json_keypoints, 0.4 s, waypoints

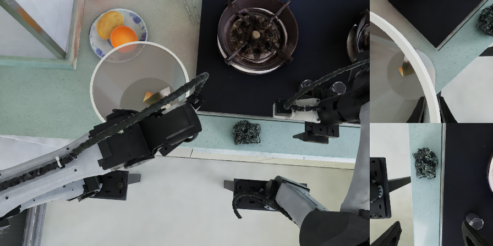R 193 -272 168, -1 29 -96, 100 0 -1, 80. L 165 35 166, 38 -17 -91, -71 -69 -16, 21. Camera 49 -9 816, 18 1 -98, 7 -100 0
{"right": {"points": [193.8, -306.8, 283.0, 143.2, -271.8, 168.6, 242.8, -272.1, 167.8]}, "left": {"points": [120.1, 55.3, 275.6, 151.1, 20.7, 163.1, 179.8, 48.7, 169.8]}}

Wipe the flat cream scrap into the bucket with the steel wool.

{"right": {"points": [194.0, -307.0, 282.7, 143.1, -271.9, 168.4, 243.0, -272.2, 167.5]}, "left": {"points": [120.1, 55.0, 277.4, 139.8, 10.4, 162.3, 189.5, 58.8, 173.5]}}
